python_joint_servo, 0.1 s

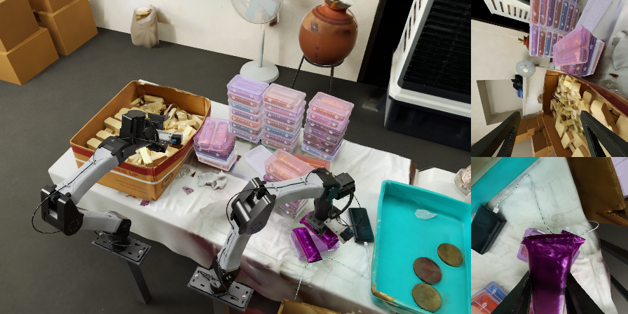R joints -40 107 94 -71 9 77, 268 -461 138, -3 -18 -98, -89 46 -6, 43. L joints -7 56 58 -25 0 80, 335 160 319, 92 -11 -39, -40 -12 -91, 88. Camera -462 -466 1200, 63 28 -72, 41 -91 0
right.servo_j([-0.701, 1.870, 1.635, -1.241, 0.158, 1.346])
right.gripper.move(0.043)
left.servo_j([-0.114, 0.974, 1.016, -0.437, 0.001, 1.398])
left.gripper.move(0.088)

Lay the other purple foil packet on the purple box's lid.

right.servo_j([-0.699, 2.047, 1.803, -1.284, 0.156, 1.558])
right.gripper.move(0.038)
